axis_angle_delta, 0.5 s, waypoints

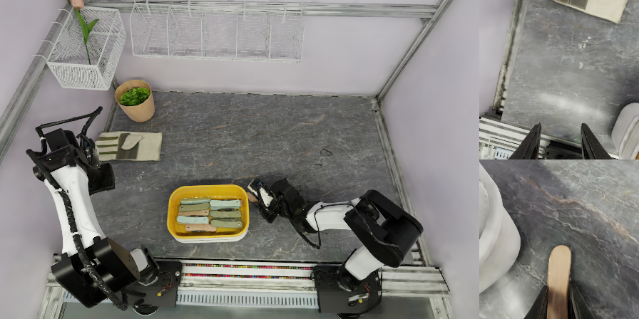R 243 -33 15, 40 57 -71, 81 -59 -1, 23. L 215 427 192, 23 8 -97, 31 -95 0, 40. Camera -96 43 936, 48 -1 -88, 2 -100 2

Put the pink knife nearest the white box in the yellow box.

right position: -3.8 -3.7 15.2; rotation: -0.04 -0.29 0.96 1.6; gripper: 0.5
left position: 0.0 0.0 0.0; rotation: 0.72 -0.63 0.29 0.1; gripper: 4.0
